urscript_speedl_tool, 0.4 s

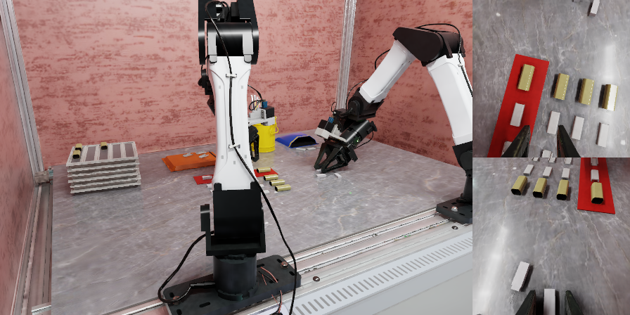R 249 345 923, -72 58 -37, -46 0 89, 29. L 42 288 859, 45 85 27, 49 2 -87, 29. Camera 360, 0 32 95, 100 0 0

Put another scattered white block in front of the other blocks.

speedl(in_tool([0.000, 0.000, 0.000, 0.00, 0.00, 0.00]), a=5) # right
rq_move(248) # right
speedl(in_tool([-0.025, -0.129, -0.030, 0.16, 0.17, -0.23]), a=5) # left
rq_move(173) # left
